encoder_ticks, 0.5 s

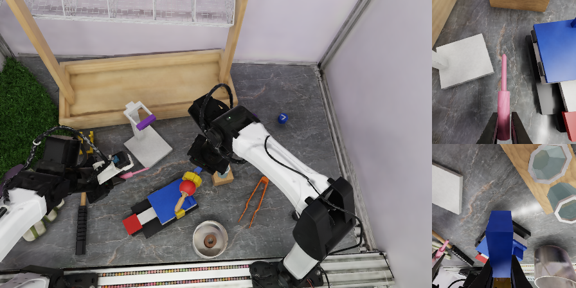R joints 35 104 90 -68 -14 62, 281 -62 135, -2 27 -96, -47 -86 -23, 18. L joints -12 74 41 -27 31 49, 267 155 97, 29 -59 -76, -92 -38 -6, 12. Camera 5 -6 865, 42 -13 -90, -6 -99 11
2451,3237,3069,1276,1892,2753,18,1908,2892,2514,1739,2400,2608,12

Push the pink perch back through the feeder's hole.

2451,3237,3069,1276,1892,2753,0,1851,3013,2794,1384,2442,2881,0
